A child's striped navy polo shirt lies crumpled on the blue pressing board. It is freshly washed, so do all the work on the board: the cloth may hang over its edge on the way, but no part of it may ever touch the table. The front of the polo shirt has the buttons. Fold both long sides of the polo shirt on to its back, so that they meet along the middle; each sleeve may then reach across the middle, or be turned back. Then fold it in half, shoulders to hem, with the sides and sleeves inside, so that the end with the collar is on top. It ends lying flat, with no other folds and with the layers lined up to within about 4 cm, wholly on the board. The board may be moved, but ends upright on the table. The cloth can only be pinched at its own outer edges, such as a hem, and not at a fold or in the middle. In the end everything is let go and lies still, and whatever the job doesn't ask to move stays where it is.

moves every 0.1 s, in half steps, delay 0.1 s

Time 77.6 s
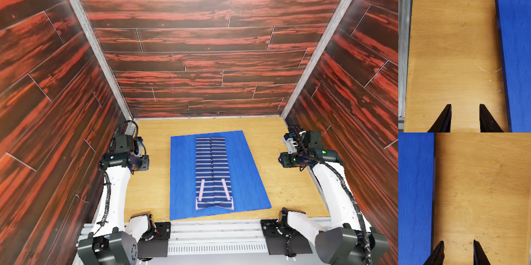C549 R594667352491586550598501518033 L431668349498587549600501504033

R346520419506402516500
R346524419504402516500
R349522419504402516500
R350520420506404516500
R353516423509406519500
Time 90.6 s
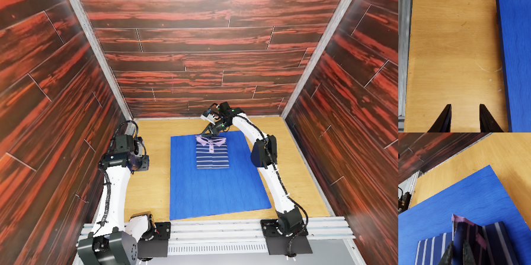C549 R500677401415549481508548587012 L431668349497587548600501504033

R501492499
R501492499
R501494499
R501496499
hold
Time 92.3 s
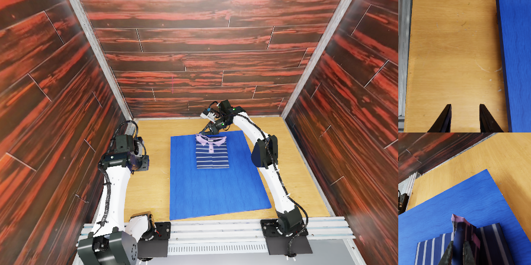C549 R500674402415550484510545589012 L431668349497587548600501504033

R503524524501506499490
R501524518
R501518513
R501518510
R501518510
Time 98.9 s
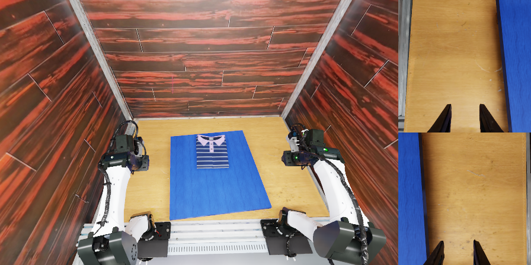C549 R601667355499588548600500503033 L431668349497587548600501504033

hold
hold
hold
hold
hold
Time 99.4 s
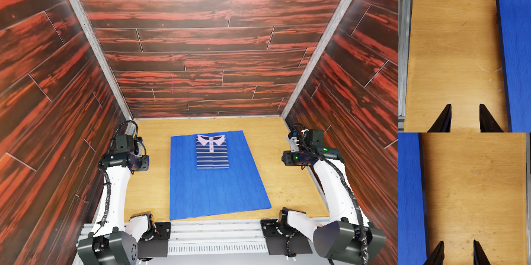C549 R601667355499588548600500503033 L431668349497587548600501504033

hold
hold
hold
hold
hold
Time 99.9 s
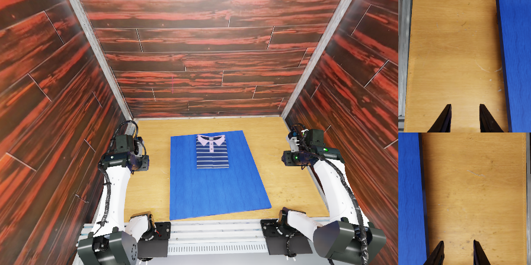C549 R601667355499588548600500503033 L431668349497587548600501504033

done
